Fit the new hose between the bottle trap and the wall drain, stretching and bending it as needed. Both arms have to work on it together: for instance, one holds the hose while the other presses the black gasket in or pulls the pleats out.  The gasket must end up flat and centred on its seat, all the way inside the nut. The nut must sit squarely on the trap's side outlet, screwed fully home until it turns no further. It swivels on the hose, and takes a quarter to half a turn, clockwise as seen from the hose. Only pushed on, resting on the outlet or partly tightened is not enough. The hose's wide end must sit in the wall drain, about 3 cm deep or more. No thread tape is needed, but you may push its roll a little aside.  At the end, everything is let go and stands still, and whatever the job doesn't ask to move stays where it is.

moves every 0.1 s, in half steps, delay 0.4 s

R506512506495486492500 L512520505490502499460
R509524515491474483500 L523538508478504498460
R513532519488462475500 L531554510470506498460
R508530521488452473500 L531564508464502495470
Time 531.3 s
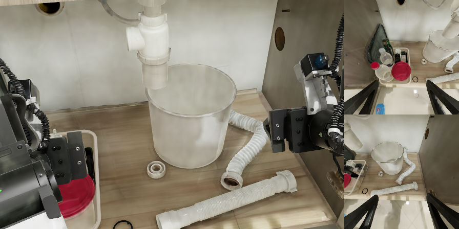C540 R555610375482557580598502521094 L450607355483555582598502519094

R505520518490446471500 L526562504464500497480
R501510514494444471500 L526558502464498497494
R499512514494442471500 L526550500466498497500
R501520512492444471500 L528548502468498498500
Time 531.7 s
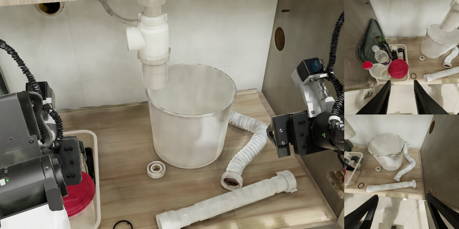C540 R558618378479567571595497532094 L455614358488564576599503513030

R503524512490444471500 L526544504468498500500
R505524512488446471500 L526540504470498500500
R507524511488446473500 L526538506470498500500
R509526509486448473500 L528540504468500500500
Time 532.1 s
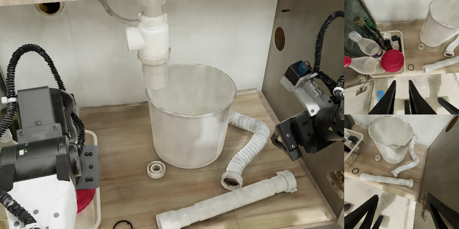C540 R560623382472574561583486554094 L461626359492579561600503509025

R514530507486448471500 L528540504468500500500
R516534507484450471500 L530542504468500500500
R516534505482450469500 L530542504466500499500
R516536505480450468500 L530542504466500497500
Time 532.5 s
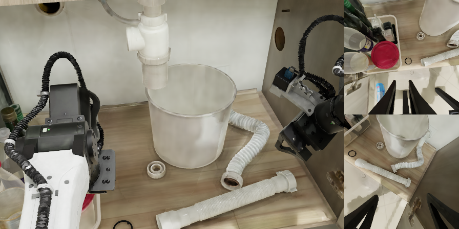C540 R561628387469582549565480574094 L466635361495588547600503505025

R516536503480448468500 L528542504466500497500
R514536503480448468500 L526544500466502499500
R512536501478448470500 L526544500464502499500
R512538501476448470500 L526544498464504497500
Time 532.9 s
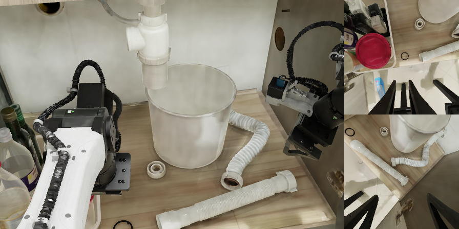C540 R565633390472588538547478586094 L471643363497594533600503502025

R512538499476448470500 L522544498462504497500
R514538495474450468500 L523544494460504497500
R515536493474450468500 L520554496470502498500
R515536493474450468500 L522564496480502497500
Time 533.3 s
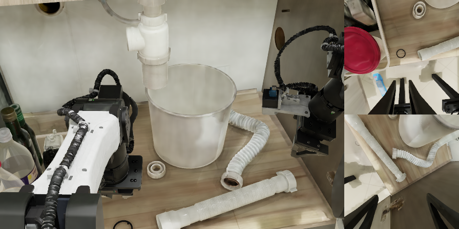C540 R568639395479594525519478596094 L476653366498599515600502499025

R515536491472450468500 L518570497488500497500
R515538489472450468500 L514582501492498497500
R517550493474456472500 L508590507492498497500
R520562498476462476500 L503592510494498496500
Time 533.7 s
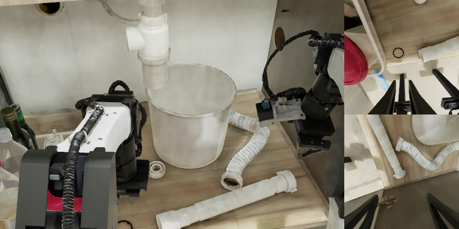C540 R570645398490598515493484599094 L478662367498600501600502497025

R520578501481474483500 L501582512
R518586505487484489500 L499572510
R512586503488490493500 L501560508
R508566501490492495500 L500544502
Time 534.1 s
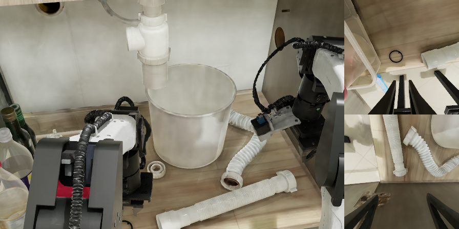C540 R571652400500600506472495596094 L478674369498600499600502497025

R506558498492494497500 L500530496
R504552494492496497500 L501518490
R503552490490496497500 L501514488494500498500
R503550488488496497500 L501514484492500497500
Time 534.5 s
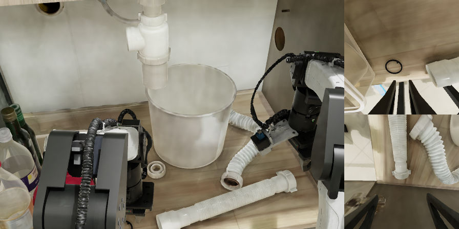C540 R573663402504600503467498594094 L479683371498600501600502497025

R503546486488496497500 L501514482490500497500
R503542486488496499500 L501514482490500497500
R501540484488498499500 L501510484492500497500
R501540482488498499500 L501504488
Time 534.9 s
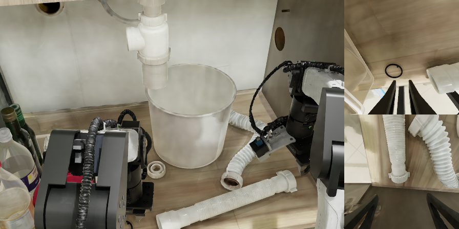C540 R574668404504600505466497594094 L479684372498600502600502497025

R501540480486498499500 L501500492
R501536480486498499500 L500500494
R501530480486498499500 L498500494
R502526478486498499500 L498498494
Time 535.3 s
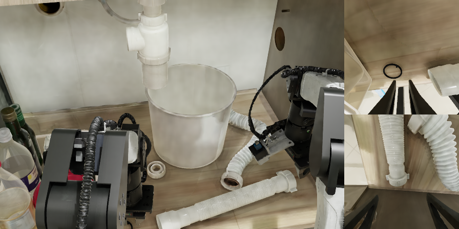C540 R574671404505600506466496594094 L479685371499600500600501497025

R502524476486498499500 L498500494
R502524476486498499500
R500524474486498499500
R500520476486498499500
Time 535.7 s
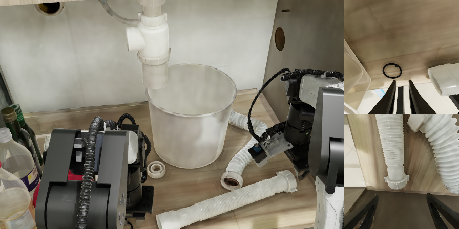C540 R574673405505600506466496594094 L479685371500600499600500497025

R501512482490498499500
R499504486492498499500
R499498488
R499498490
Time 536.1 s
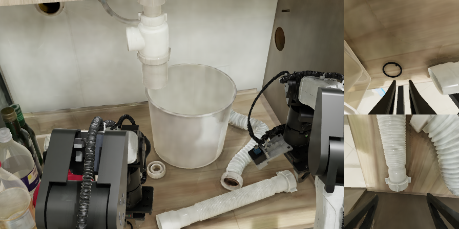C540 R574675404505600503466499594094 L479685370500600498600500497025

R498498494
hold
hold
R500498504
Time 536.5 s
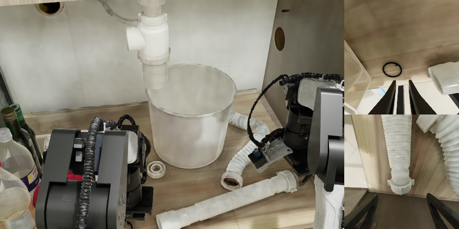C540 R574676402505600500465502594094 L479685370500600498600500497025

R500498504
R500496504
R500496506
R500496506
